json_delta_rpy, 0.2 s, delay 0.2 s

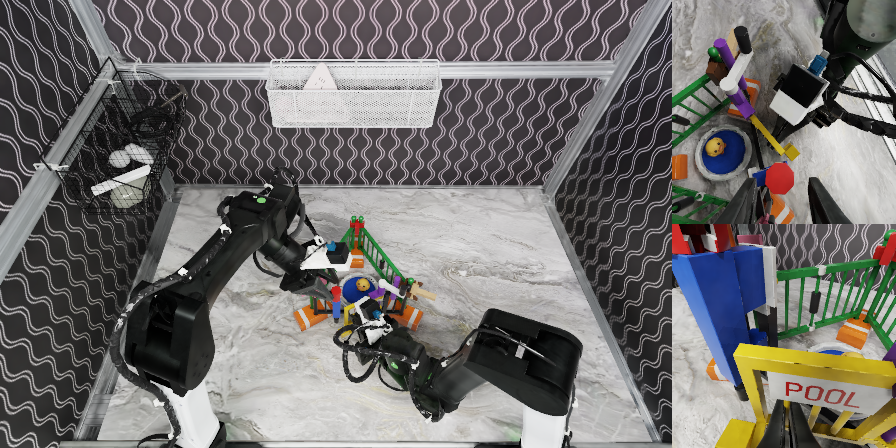R 275 21 73, 79 56 -26, 58 -82 0, 4. L 279 75 196, -21 -68 -71, -96 26 3, 39. Camera -125 56 891, 63 1 -78, 0 -100 -1

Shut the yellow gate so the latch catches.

{"right": {"position": {"x": -3.1, "y": -1.7, "z": -0.7}, "rotation": {"roll": 0.0, "pitch": 0.0, "yaw": 1.5}, "grip": 0.01}, "left": {"position": {"x": 7.4, "y": 5.2, "z": 8.5}, "rotation": {"roll": -0.4, "pitch": -1.3, "yaw": 0.0}}}
